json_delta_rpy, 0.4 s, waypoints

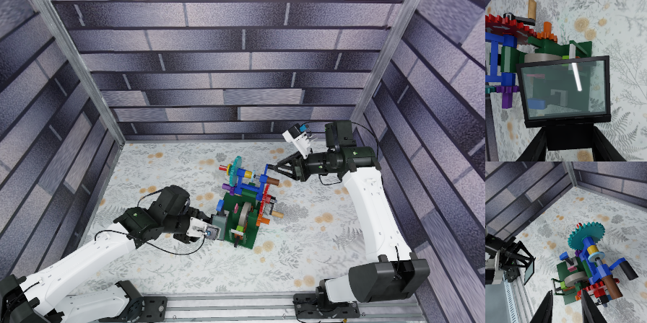R 312 -157 352, 31 80 -51, 75 -54 -38, 30. L 205 82 185, 29 -55 -78, -84 25 -48, 45. Camera -115 -36 903, 63 -1 -78, -2 -100 0

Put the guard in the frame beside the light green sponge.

{"right": {"position": {"x": -0.7, "y": 29.0, "z": 19.4}, "rotation": {"roll": 6.2, "pitch": 6.1, "yaw": 3.8}, "grip": 0.31}, "left": {"position": {"x": 76.6, "y": -65.7, "z": 88.0}, "rotation": {"roll": -23.3, "pitch": -7.6, "yaw": 16.6}, "grip": 0.00}}
